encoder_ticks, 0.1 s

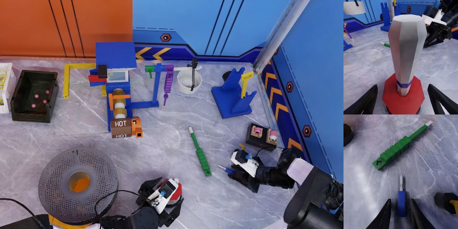R joints -37 99 45 -42 -44 -99, 256 -352 18, 37 60 -71, 85 -52 0, 33. L joints -75 106 40 42 -25 -10, 190 -116 75, 63 -68 -37, -74 -68 -1, 86. Camera 6 2 847, 50 -16 -85, -9 -99 14
1623,3174,2559,1570,1542,926,33,1198,3249,2507,2529,1758,1938,86

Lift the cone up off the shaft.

1623,3174,2559,1570,1542,926,34,1198,3250,2508,2529,1758,1938,51
